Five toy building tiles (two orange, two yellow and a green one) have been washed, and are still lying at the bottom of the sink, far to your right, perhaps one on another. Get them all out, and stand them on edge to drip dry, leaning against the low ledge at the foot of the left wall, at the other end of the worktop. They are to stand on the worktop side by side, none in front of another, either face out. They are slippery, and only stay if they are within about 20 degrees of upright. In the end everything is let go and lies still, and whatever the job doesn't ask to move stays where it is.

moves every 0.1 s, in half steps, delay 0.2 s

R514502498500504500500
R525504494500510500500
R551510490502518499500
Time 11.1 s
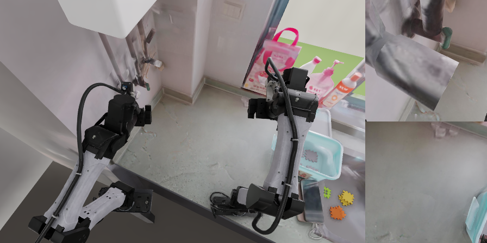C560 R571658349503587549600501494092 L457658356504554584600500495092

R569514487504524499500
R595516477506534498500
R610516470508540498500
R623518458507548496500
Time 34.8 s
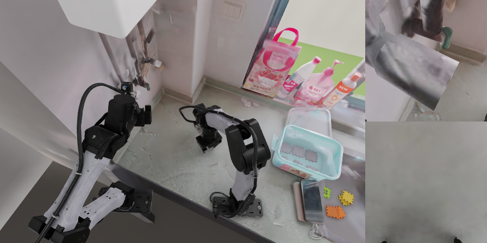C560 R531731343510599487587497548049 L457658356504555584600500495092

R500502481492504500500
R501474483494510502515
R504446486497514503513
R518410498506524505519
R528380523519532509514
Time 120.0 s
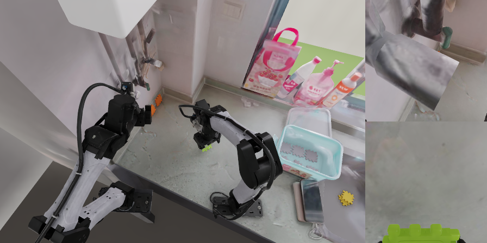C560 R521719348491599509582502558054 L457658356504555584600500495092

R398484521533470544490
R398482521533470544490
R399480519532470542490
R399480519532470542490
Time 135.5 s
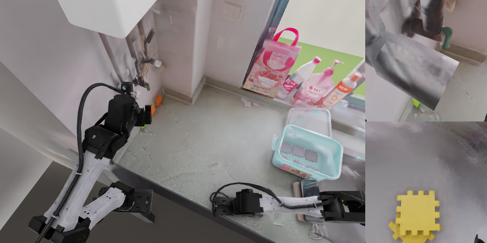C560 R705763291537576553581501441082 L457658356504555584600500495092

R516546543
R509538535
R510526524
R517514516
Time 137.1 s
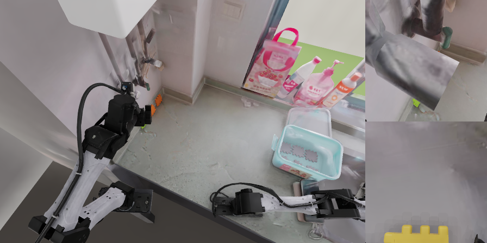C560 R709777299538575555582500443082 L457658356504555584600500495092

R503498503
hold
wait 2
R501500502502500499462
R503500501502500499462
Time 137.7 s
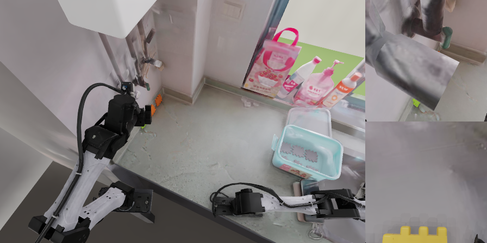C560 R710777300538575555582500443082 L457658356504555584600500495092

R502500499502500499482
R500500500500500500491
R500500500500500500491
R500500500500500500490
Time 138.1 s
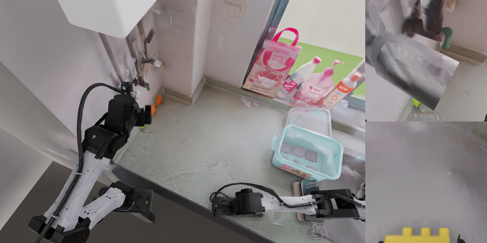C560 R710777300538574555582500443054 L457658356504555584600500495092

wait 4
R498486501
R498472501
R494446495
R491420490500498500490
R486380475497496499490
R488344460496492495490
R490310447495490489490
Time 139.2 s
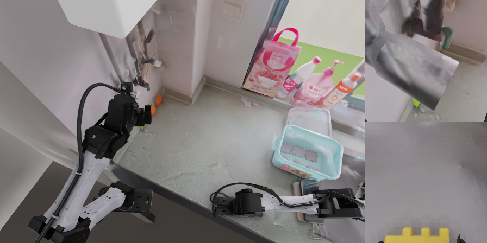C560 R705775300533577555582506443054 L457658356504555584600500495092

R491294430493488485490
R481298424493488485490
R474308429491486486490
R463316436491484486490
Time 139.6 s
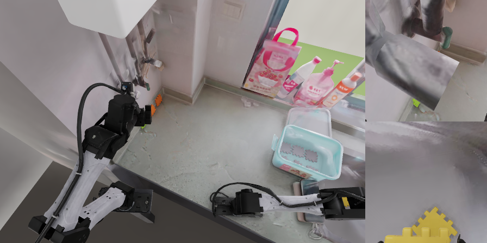C560 R701750292529579554584507446054 L457658356504555584600500495092

R463314442491482484490
R454308447488480481490
R443306453485478479490
R418318467481474479490
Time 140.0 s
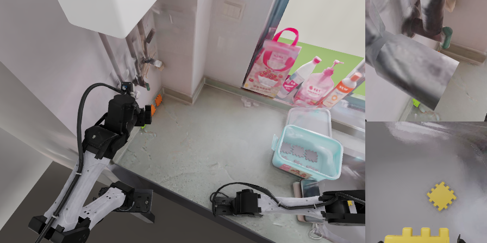C560 R691729284521582554586511451054 L457658356504555584600500495092

R403336478477472480490
R374366493477470486490
R358394502475470493490
R350418515474468498490
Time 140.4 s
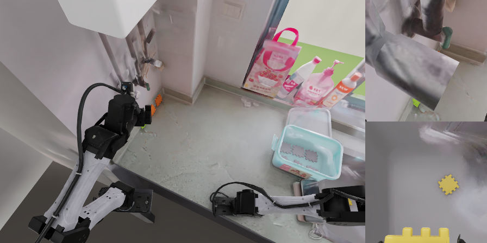C560 R677704282518585550592503461054 L457658356504555584600500495092

R346430523474468498490
R345440540474468498490
R343448549472468498490
R346462558472468496490
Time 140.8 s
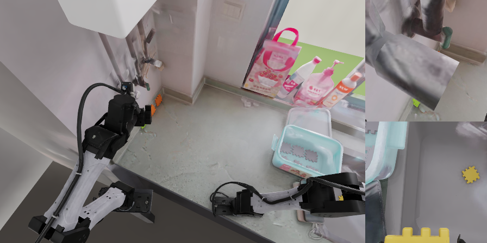C560 R653693286510590542597501474054 L457658356504555584600500495092

R348474562472470498490
R352488569472472498490
R355498572473478500490
R357504572473482500490
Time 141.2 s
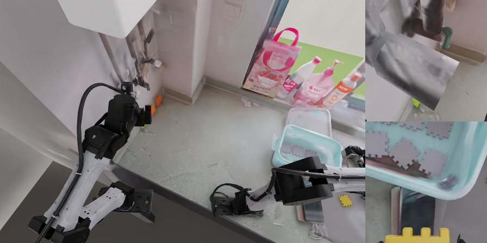C560 R630687300504595532600498494054 L457658356504555584600500495092

R360508569473486500490
R363512564472488498490
R363518559472492498490
R365526550472494496490
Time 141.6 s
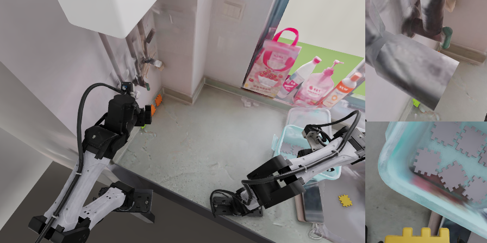C560 R606687317500598521599497514054 L457658356504555584600500495092

R368534545473496494490
R368542535472496492490
R371548530474498489490
R376556526477498486490
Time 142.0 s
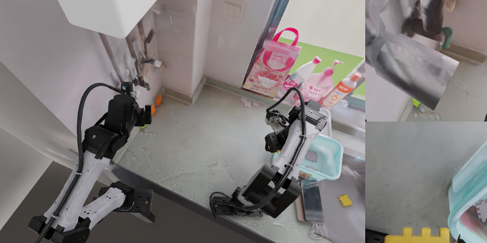C560 R581691330498600507595500530054 L457658356504555584600500495092

R381566527477498486490
R381572522477498486490
R381572522479496486490
R387566520479496486490
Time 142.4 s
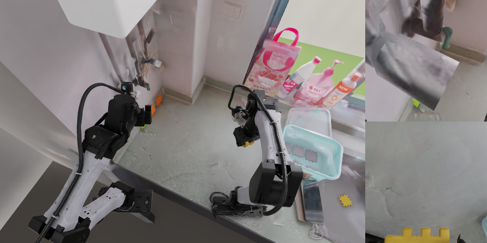C560 R557700338501600496591500542054 L457658356504555584600500495092

R394560523481494485490
R411554530492496488490
R425552528499498490490
R454558512500502494490
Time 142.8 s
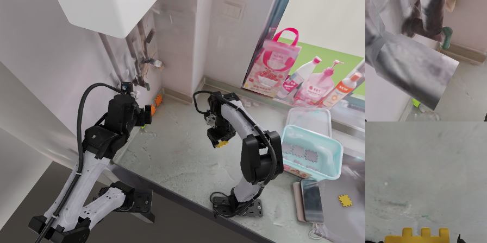C560 R536713342508598482587502550054 L457658356504555584600500495092

R471564501503504495490
R495554489501504496490
R512548471496504493490
R518532476496502493490
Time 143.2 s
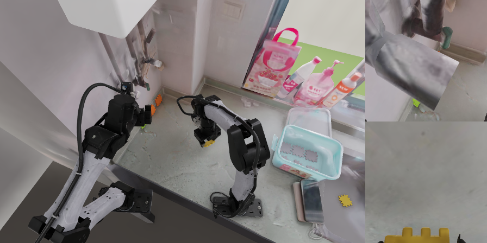C560 R527723346509598485586500550054 L457658356504555584600500495092

R515516481496502495490
R514508485
R512508486
R512508486
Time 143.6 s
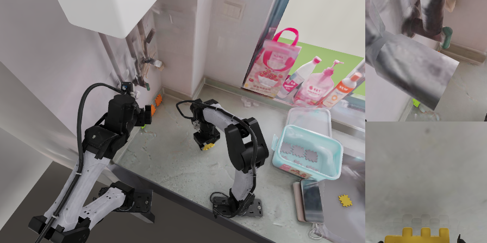C560 R528726344510598484587500549054 L457658356504555584600500495092

R512508486
R514508485
R514508485
R511504488
R508502493
R508502493
R508502493
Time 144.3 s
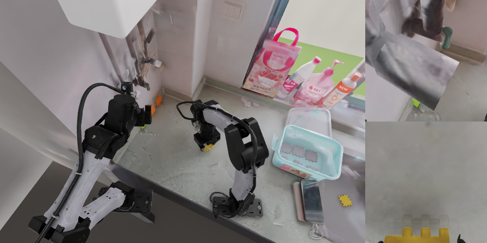C560 R528727343510598482587500549054 L457658356504555584600500495092

R508502493
R508502493
R508500493
R507498496
R504496501
R504496501
R504496501
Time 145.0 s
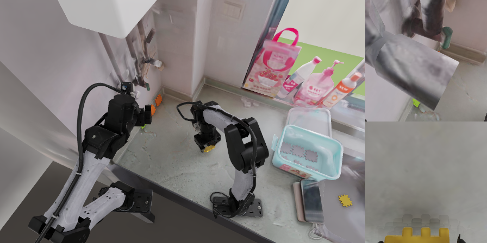C560 R529727342511598481587499549054 L457658356504555584600500495092

R504496501
R504496501
R503494503
R503494503
R503494503
R503494503
R504502501502500499509
R505510496
R506518492
R507522489
R507524489
R508532487
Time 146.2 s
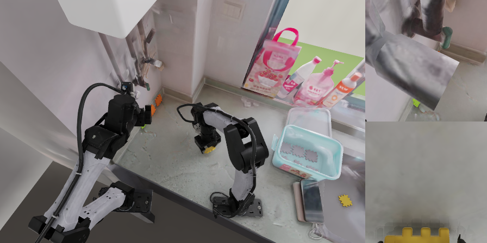C560 R529729342511598483587499549055 L457658356504555584600500495092

R510538484
R511544480495498497500
R511544480492498496500
R511542480490498495500
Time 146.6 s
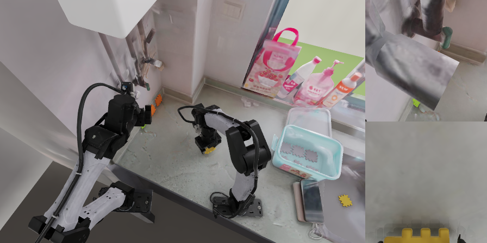C560 R529730342509599487587498549055 L457658356504555584600500495092

R511538482488498495500
R511536482488498495500
R509534482488498495500
R509532482488498495500
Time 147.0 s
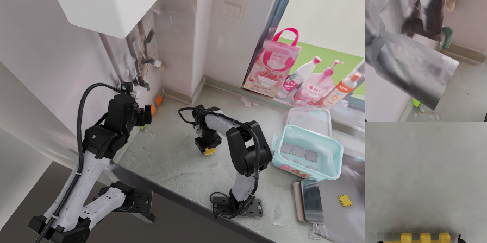C560 R529731341509599487587498549055 L457658356504555584600500495092

R509532482488498495500
R509530482490498495500
R509530482490498495500
R509530482490498495500
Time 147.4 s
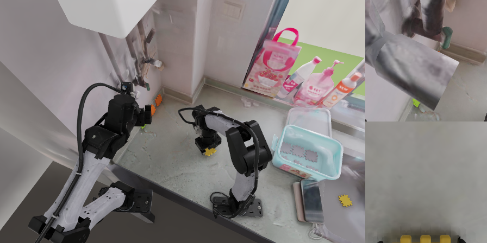C560 R530731341509599487587498549055 L457658356504555584600500495092

R510530484488498495500
R510530484488498495500
R506520486490498495490
R504512486490498495490
R504512486490498495514
R503512491491500497512
R503512491491500497507
R504512492492500496500
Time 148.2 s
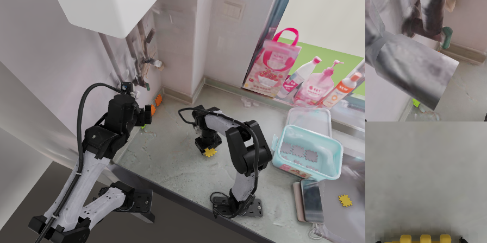C560 R530731341510599487587498549066 L457658356504555584600500495092

R504512492492500496500
R504512492492500496500
R508510485492500496500
R511508480492500496500
R514510472492500496500
R517510467492500496500
R515510468493500498500
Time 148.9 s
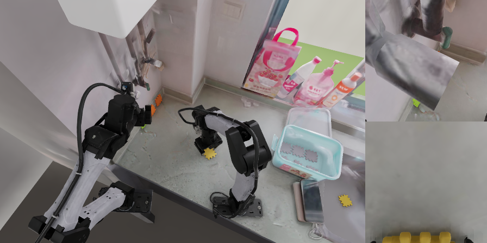C560 R530731341510599487587498549066 L457658356504555584600500495092

R511510476493500498500
R508510479493500498500
R507510481493500498500
R507510481493500498500
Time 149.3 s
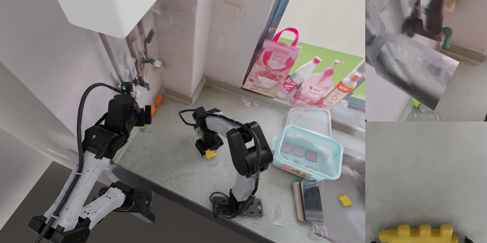C560 R531731339511598486587497549066 L457658356504555584600500495092

R507510481493500498500
R509510481494500500500
R507510481494500500500
R507510481493500498478
R506510479491500499478
R507510481494500500490
R505510484494500500491
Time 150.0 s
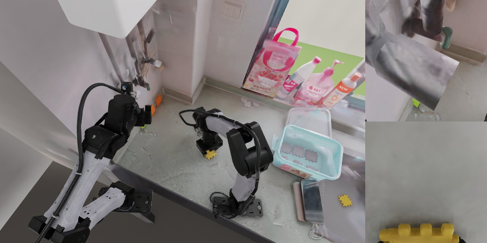C560 R531731339511598486587497549054 L457658356504555584600500495092

R505510482494500500490
R505510482494500500490
R505510482494500500490
R505510482494500500490
R505510482493500498490
R505510482493500498490
R505510482494500500490
R505510484494500500490
R507510481492500500490
R505510482494500500490
R505498482
R505484482496498501490
R500458485501494504490
R494432494509492510490
R475416508520488519490
R456414520529486525490
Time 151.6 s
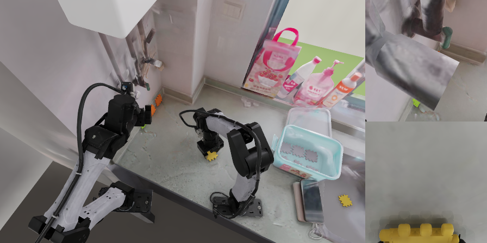C560 R533728335513598483587498550054 L457658356504555584600500495092

R427432527533480534490
R407450525535478539490
R388466524537474545490
R385478513534474548490
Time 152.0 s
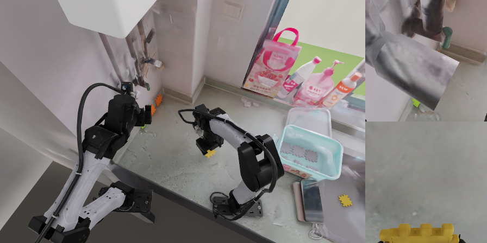C560 R525719339501600501583499556054 L457658356504555584600500495092

R384486503531472547490
R385488500531472547490
R382486499531472547490
R387484500529474545490
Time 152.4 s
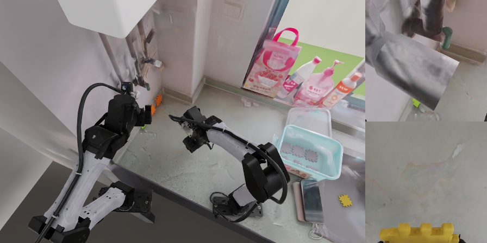C560 R505717345475594523574503568054 L457658356504555584600500495092

R388484497529474545490
R389486499529474545490
R391494494528472542490
R393506493525472538490
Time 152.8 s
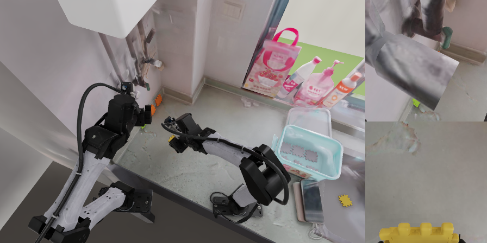C560 R485714349447575539562504578054 L457658356504555584600500495092

R405512490520474531490
R414512491519476528490
R421514495518478524490
R424520498516480518490
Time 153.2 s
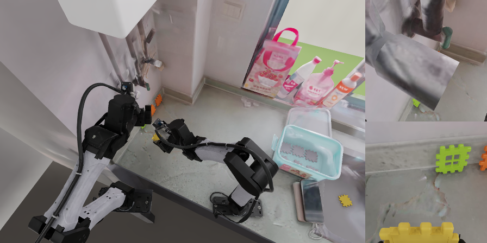C560 R468713351427553544552501585054 L457658356504555584600500495092

R422536505509484510490
R414538519506486506490
R420526525506490506490
R434518523506492506490
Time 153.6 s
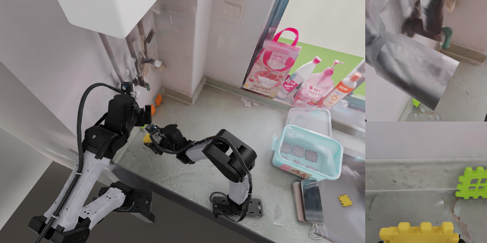C560 R456721353422547541547500588054 L457658356504555584600500495092

R452514515506494506490
R460514512506496506490
R471520509503496503490
R476528505
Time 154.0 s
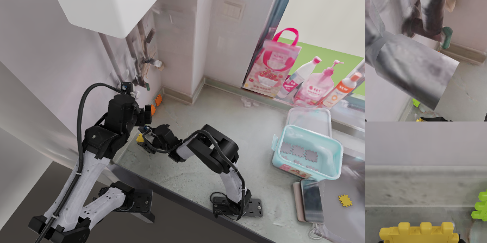C560 R449725356420543541545499589054 L457658356504555584600500495092

R485528500
R491528497
R496528493496496495490
R495528491496496495490
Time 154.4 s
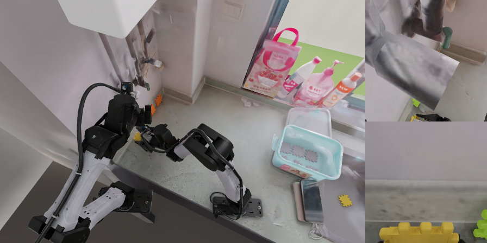C560 R447725358418540542545499589054 L457658356504555584600500495092

R495528491496496495490
R495528491496496495490
R496528493496496495490
R495528491496496495490
R499526490496498495490
R499526490496498493490
R499528490496498493490
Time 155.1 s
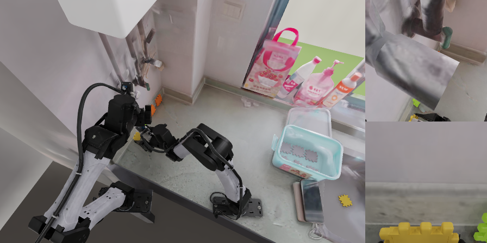C560 R446725358418539542545498589054 L457658356504555584600500495092

R496526493496496493490
R492528496496496493490
R489528497494496494490
R487528500494496494490
R491528497494496494490
R491528497494496494490
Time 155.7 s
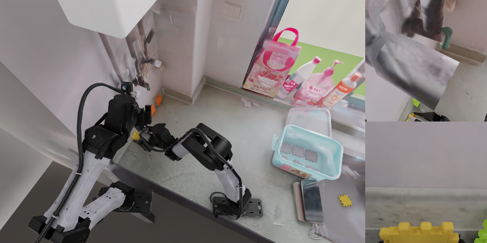C560 R444725359418540542545498589054 L457658356504555584600500495092

R490530495494496494490
R488530495494496494490
R490530495494496494490
R490530495494496494490
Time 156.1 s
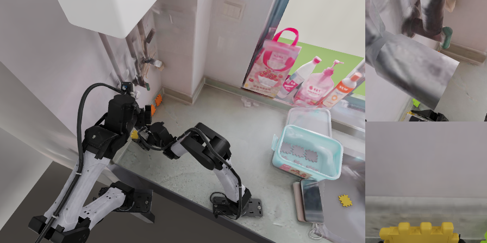C560 R443725361418540542545499589054 L457658356504555584600500495092

R500500500500500500490
R500500500
R501502497
hold
R501504497499500498517
R501504497499500498517
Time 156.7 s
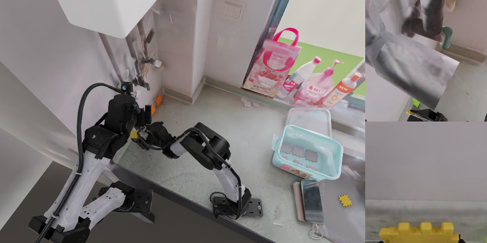C560 R442725361418540542545499589054 L457658356504555584600500495092

R501502497500500500511
hold
hold
hold
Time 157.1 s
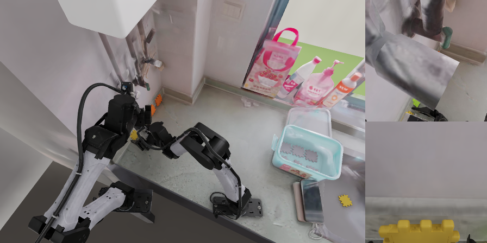C560 R443726360418541541545499589070 L457658356504555584600500495092

R512494492
R524490488
R544474480
R556444478
R574408469506498506500
R584386468507498508500
